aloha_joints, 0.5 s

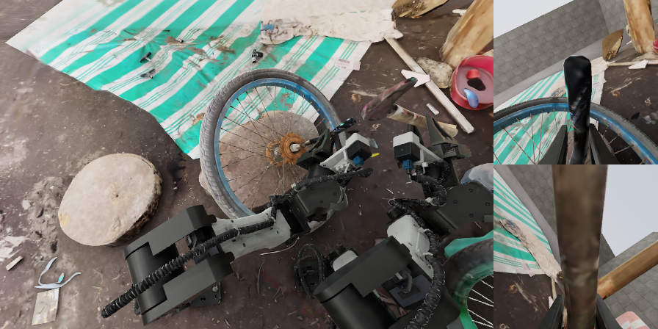R joints -61 65 21 69 -58 -37, 255 -373 309, 97 -2 23, -20 -51 84, 28. L joints -69 103 53 55 -43 28, 279 -208 254, 90 -44 6, -37 -83 -42, 21. Camera 7 2 711, 45 -2 -90, -12 -99 -4
[-1.197, 1.799, 0.933, 0.952, -0.746, 0.489, 0.22, -1.071, 1.129, 0.373, 1.206, -1.016, -0.642, 0.30]

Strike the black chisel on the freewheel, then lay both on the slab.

[-1.213, 1.749, 0.905, 0.974, -0.724, 0.508, 0.00, -1.084, 1.109, 0.313, 1.223, -0.978, -0.635, 0.00]
